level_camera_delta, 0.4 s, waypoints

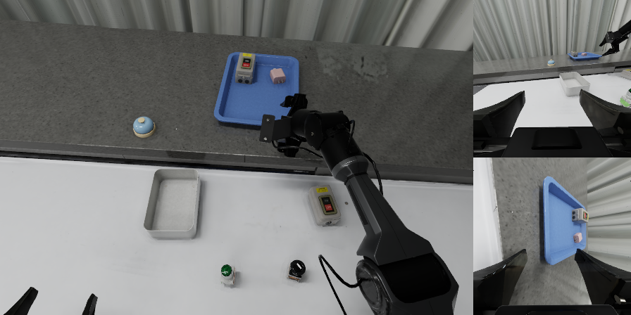R 116 509 470, -23 64 73, 13 -72 68, 79. L -306 526 70, 10 13 99, 99 8 -11, 100. Camera 689, 0 82 58, 100 0 0

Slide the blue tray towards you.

R498470499507498501499
